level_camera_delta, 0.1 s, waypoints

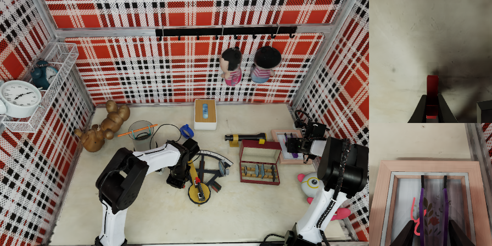R 508 873 589, 2 78 62, 100 -1 -1, 45. L -34 876 391, -1 100 -3, 41 3 91, 12. Camera 898, -1 77 64, 100 1 0

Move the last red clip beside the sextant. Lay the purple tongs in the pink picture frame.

R496456472501502498501 L475474496501534498488
